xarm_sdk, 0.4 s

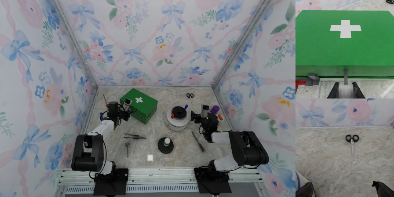R 393 -299 106, 94 3 -35, 3 -100 -3, 92. L 395 214 129, 67 -46 -57, -56 -83 0, 20. Camera -94 95 902, 61 -2 -79, -1 -100 1
right.set_servo_cartesian([392.9, -299.0, 105.7, -175.1, -69.5, -3.1])
right.set_gripper_position(850)
left.set_servo_cartesian([394.9, 214.5, 129.3, 179.5, -54.9, -34.0])
left.set_gripper_position(184)

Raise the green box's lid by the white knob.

right.set_servo_cartesian([392.9, -299.0, 105.8, -175.1, -69.5, -3.1])
left.set_servo_cartesian([444.9, 181.7, 224.0, 178.2, -61.6, -31.7])
left.set_gripper_position(129)
